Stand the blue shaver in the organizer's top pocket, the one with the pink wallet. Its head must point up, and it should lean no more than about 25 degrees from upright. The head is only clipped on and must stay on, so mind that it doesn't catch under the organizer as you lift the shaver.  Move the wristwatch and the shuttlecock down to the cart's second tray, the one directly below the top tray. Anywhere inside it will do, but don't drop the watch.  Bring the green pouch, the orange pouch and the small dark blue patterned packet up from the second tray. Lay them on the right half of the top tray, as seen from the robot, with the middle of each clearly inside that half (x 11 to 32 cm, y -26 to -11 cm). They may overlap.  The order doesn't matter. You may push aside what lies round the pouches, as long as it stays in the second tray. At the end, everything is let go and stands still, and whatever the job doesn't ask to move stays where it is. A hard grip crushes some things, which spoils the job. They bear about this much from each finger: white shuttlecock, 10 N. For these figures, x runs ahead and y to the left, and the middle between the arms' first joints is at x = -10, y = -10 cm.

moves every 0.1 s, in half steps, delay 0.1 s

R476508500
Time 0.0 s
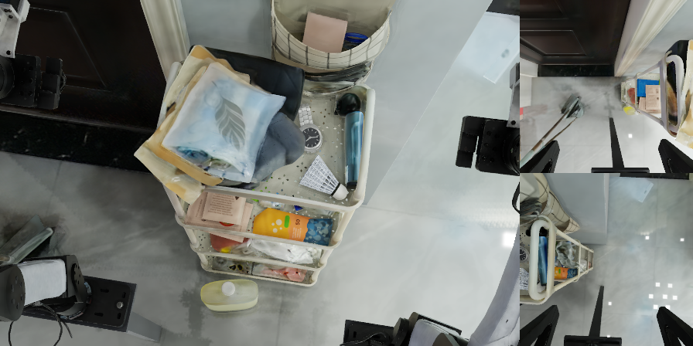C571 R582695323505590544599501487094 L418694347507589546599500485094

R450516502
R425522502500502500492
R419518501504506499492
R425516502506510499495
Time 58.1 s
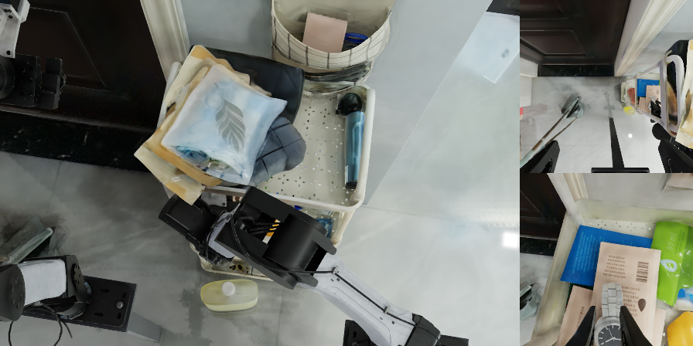C571 R477805339499573568600506496024 L418694347507589546599500485094

R509508495
R509506495
R507506495498500498505
R506504497500500498505
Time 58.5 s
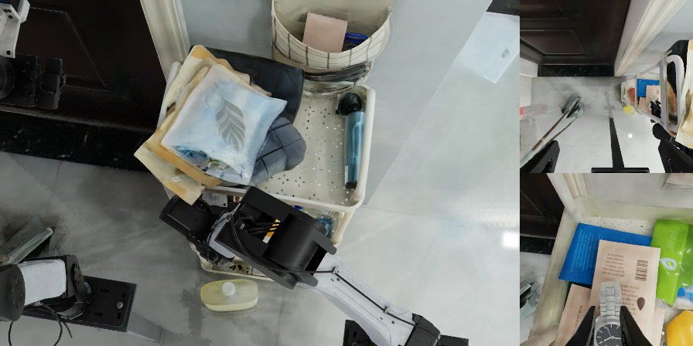C571 R477806338499574567600505496025 L418694347507589546599500485094

R502502498500500498517
R500500500500500500515
R500498500500500500508
hold
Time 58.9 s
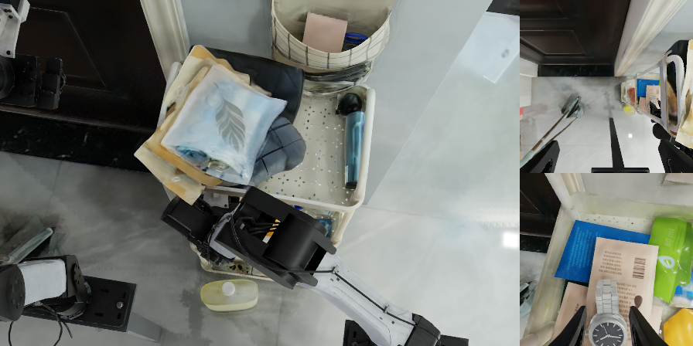C571 R478806338500575567600505496042 L418694347507589546599500485094

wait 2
R498484490
R499468478
R503450457502500500500
R500424445506500501500
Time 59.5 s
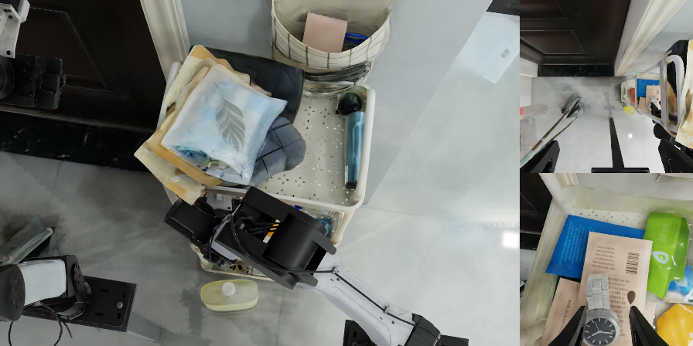C571 R481808335502576565600502495042 L418694347507589546599500485094

R498412438510502502500
R507418438514504502500
R525432437516506500500
R524452460514508498500
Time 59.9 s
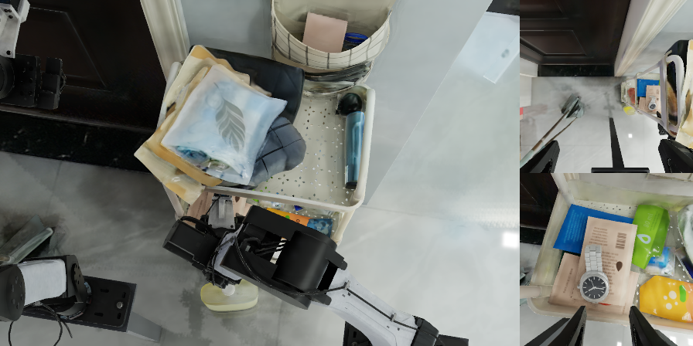C571 R483800324502576565600500497042 L418694347507589546599500485094

R528450461510508500500
R526444459509508503500
R536436446509508503500
R520444460509506505500
